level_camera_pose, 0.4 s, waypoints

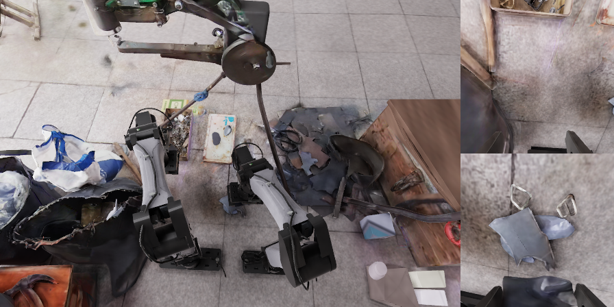R 49 885 281, -13 99 -2, 99 13 10, 67. L -202 805 355, 0 100 7, 100 -1 4, 59. Camera 965, 1 89 46, 100 -1 0
R512721320487599498599513510067 L449701339500600507600499504059

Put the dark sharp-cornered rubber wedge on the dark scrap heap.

R532706323488599508599511509025 L449701339500600507600500504059
